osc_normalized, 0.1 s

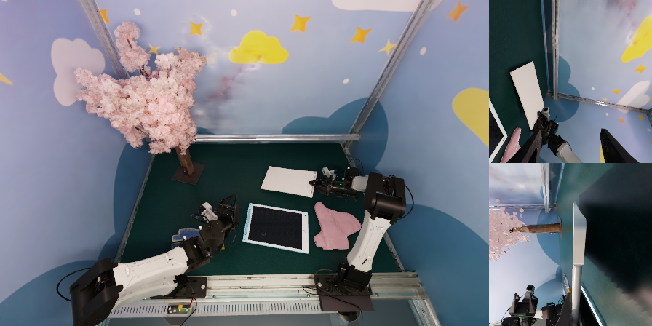R 417 -267 74, 36 90 -23, -9 -21 -97, 6. L 244 99 218, 92 -37 -10, 15 11 98, 59. Camera -128 76 900, 63 -2 -77, -2 -100 1

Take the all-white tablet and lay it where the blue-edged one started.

[-0.001, 0.002, -0.010, -0.061, 0.028, 0.002, 0.33, 0.000, 0.000, 0.000, 0.000, 0.000, 0.000, -0.26]
